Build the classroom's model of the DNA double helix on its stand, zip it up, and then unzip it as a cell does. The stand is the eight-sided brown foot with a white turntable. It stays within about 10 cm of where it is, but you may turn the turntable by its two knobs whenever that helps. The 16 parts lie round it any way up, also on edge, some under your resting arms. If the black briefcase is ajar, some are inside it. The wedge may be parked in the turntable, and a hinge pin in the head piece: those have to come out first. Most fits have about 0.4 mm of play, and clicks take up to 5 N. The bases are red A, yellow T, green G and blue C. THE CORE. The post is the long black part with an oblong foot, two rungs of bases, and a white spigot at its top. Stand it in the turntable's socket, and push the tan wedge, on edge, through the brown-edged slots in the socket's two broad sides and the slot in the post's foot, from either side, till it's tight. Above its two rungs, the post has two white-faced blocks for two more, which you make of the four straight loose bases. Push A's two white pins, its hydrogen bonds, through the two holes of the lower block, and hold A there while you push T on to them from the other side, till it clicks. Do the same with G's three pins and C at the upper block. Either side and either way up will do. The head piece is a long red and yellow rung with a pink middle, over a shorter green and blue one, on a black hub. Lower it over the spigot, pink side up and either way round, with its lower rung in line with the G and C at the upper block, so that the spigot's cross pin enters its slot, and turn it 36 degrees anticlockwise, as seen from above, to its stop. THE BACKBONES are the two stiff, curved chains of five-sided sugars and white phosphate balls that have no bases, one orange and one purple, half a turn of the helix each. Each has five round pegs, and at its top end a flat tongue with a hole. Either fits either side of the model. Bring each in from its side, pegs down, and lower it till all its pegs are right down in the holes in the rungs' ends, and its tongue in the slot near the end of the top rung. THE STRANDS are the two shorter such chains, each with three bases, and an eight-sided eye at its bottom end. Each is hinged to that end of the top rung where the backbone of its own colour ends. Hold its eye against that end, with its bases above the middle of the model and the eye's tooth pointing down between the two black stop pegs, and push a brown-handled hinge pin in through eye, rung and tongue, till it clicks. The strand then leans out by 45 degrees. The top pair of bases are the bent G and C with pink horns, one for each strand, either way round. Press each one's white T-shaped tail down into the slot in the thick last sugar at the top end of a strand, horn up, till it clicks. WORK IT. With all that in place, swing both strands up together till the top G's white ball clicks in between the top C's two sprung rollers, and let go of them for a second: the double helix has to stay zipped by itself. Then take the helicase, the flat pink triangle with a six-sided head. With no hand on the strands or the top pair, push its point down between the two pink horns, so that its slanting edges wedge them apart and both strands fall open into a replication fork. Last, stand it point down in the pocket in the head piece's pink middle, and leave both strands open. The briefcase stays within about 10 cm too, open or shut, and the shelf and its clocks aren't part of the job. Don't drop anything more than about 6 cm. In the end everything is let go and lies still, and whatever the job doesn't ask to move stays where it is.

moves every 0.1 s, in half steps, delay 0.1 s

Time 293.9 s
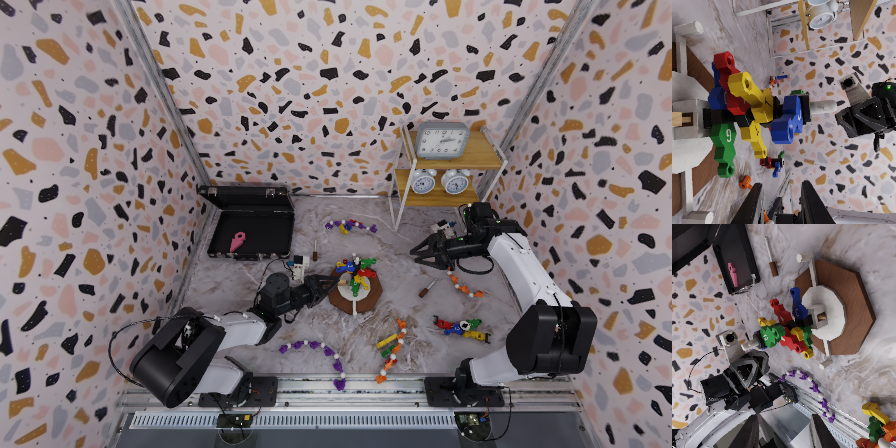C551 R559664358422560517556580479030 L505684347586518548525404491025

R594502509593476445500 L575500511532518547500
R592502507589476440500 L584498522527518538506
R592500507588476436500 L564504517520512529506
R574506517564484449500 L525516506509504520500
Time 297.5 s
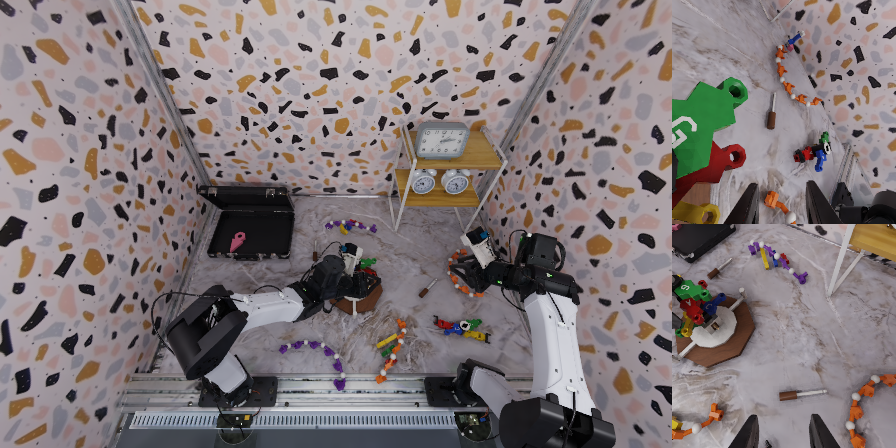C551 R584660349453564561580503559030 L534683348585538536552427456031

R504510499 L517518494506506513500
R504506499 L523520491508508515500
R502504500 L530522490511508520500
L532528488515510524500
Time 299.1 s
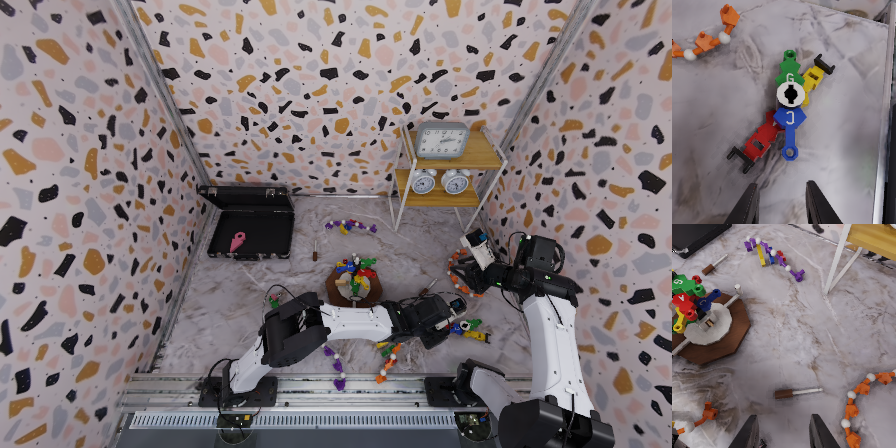C551 R585661349455565561581501559030 L582700319570569520531497405031

L499526494506504511500
L492520499503502508500
L494518501501500506500
L494516499499500506500
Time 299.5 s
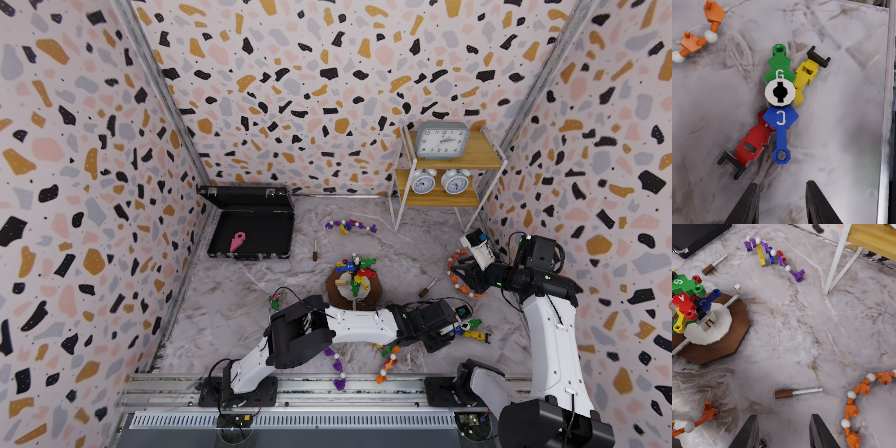C551 R585661349455565561581501559030 L583701318568570521529501404031

L494516499
L496514499
L498512500
L498506500
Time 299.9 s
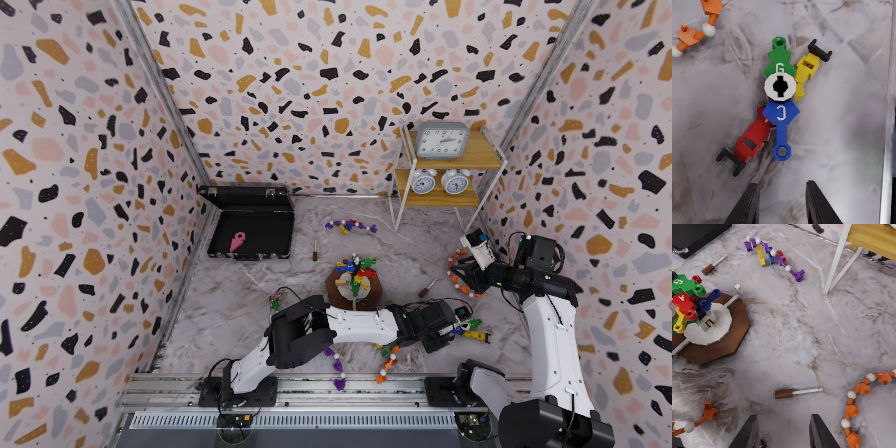C551 R585661349455565561581501559030 L582703318567571521529501404031

hold
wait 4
L514508504502500498500
L525516508
L529518510503498496500
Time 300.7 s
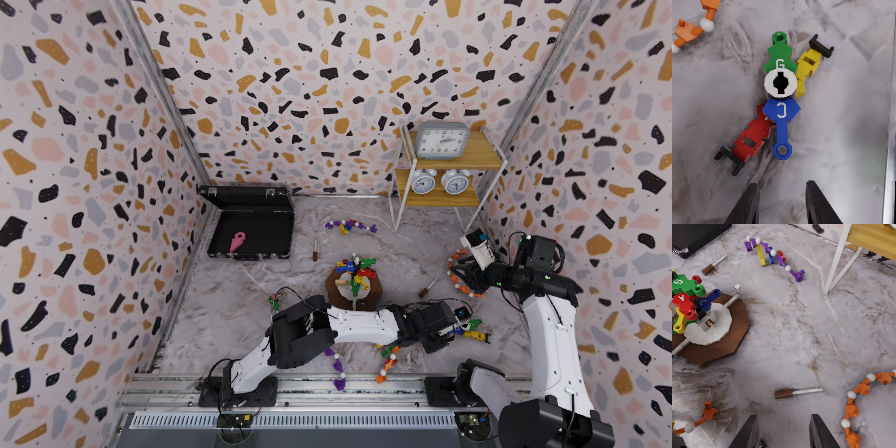C551 R585661349455565561581501559030 L583704319567572521529501404031

L525524510
L519520507
L521512507
L521508507
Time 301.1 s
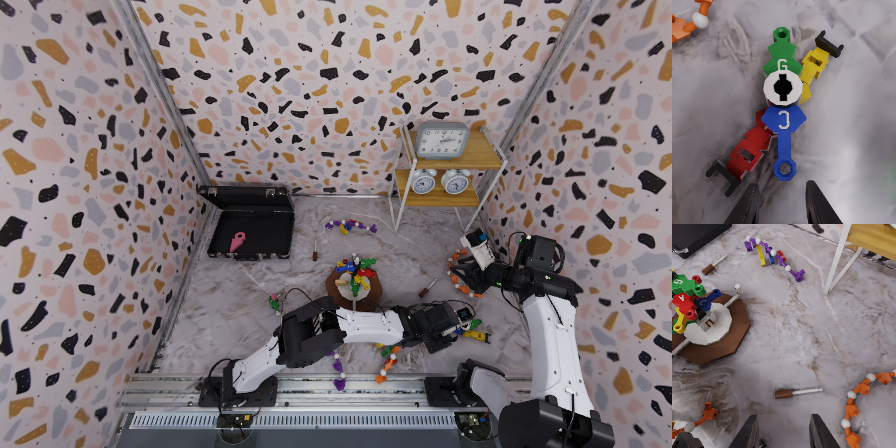C551 R585661349455565561581501559030 L585708320566572521529502404031

L520508505
L518508505
L518510505
L516508504
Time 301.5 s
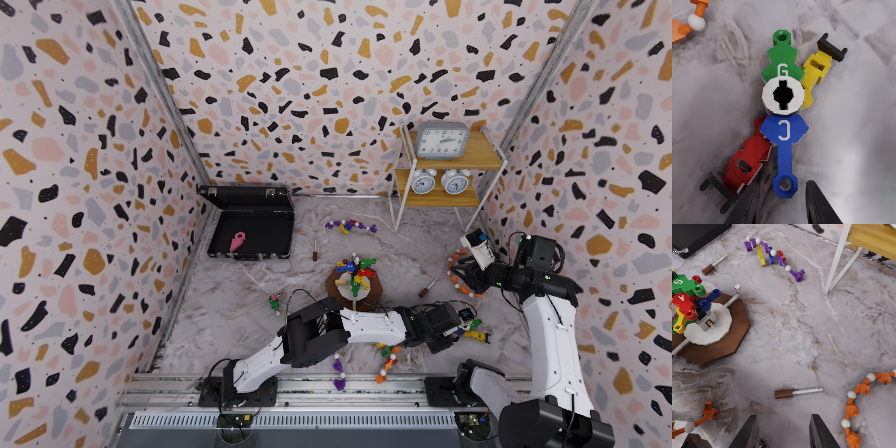C551 R585661349455565561581501559030 L587710320566572522529502404031

L512504504
L508502503
L508500503
L508500503
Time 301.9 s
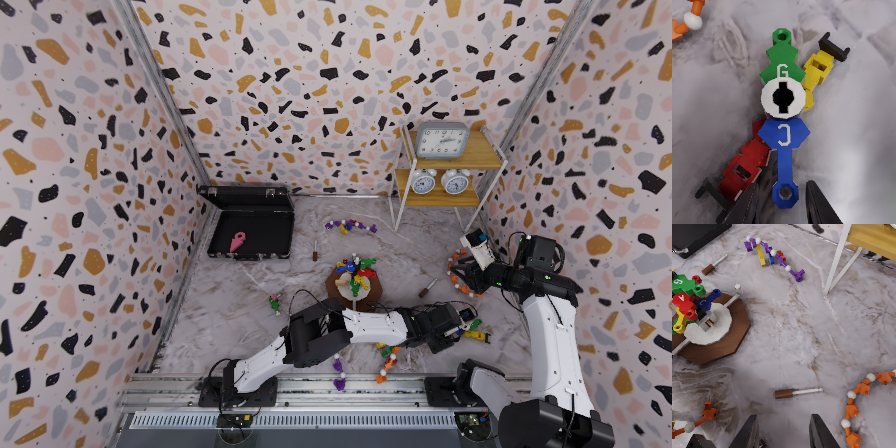C551 R585661349455565561581501559030 L588711321566572522530502404031

L508500503
L506500501
L504498501
hold
